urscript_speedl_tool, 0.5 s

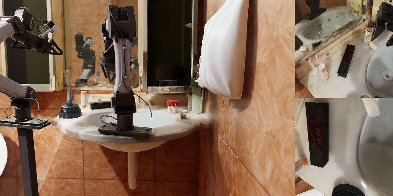R -189 154 1261, -13 96 26, 47 29 -84, 50. L -416 27 1202, 66 43 61, 68 1 -74, 59. Camera 331, 0 20 98, 100 0 0

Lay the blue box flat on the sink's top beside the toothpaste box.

speedl(in_tool([0.197, 0.128, -0.079, 0.16, 0.01, 0.94]), a=5) # right
rq_move(127) # right
speedl(in_tool([0.000, 0.000, 0.000, 0.00, 0.00, 0.00]), a=5) # left
rq_move(89) # left
